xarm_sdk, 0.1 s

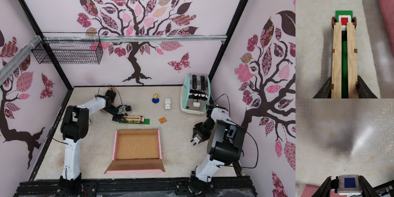R 241 -366 58, -10 25 -96, -89 -45 -3, 47. L 415 75 28, -5 -64 -76, -100 7 0, 39. Camera -143 -54 879, 65 -2 -76, -3 -100 0
right.set_servo_cartesian([241.3, -365.7, 58.3, -178.4, 15.6, -62.5])
right.set_gripper_position(428)
left.set_servo_cartesian([414.5, 75.4, 28.0, 179.8, -40.1, -94.1])
left.set_gripper_position(353)

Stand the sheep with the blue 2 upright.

right.set_servo_cartesian([249.4, -366.3, 73.9, -178.3, 2.6, -62.5])
right.set_gripper_position(331)
left.set_servo_cartesian([414.5, 75.4, 28.0, 179.8, -40.1, -94.0])
left.set_gripper_position(183)
